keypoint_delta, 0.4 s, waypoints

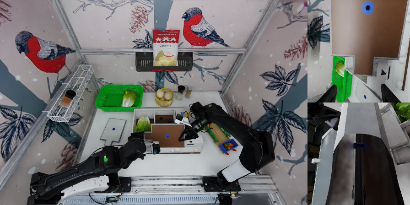R 148 672 306, -74 56 -38, 10 64 76, 16. L -55 633 286, 34 57 75, 10 77 -63, 65. Camera 878, 0 76 65, 100 0 0

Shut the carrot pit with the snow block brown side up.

R500500500502510512498490488 L512518521506506490515499497
